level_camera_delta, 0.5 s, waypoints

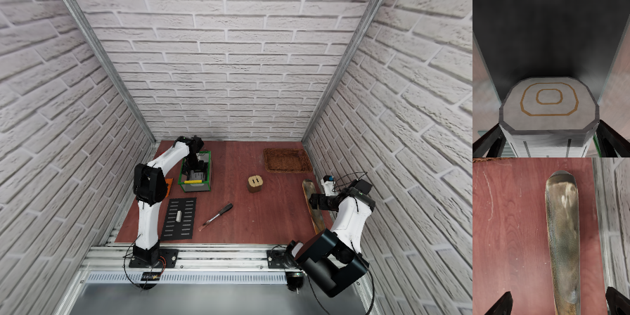R 415 668 268, 2 91 42, 100 0 -6, 95. L -224 739 459, 1 100 -8, 100 -1 7, 94. Camera 810, 1 78 62, 100 -1 0

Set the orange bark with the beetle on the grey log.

R500500500500500500499 L484393500525500503501
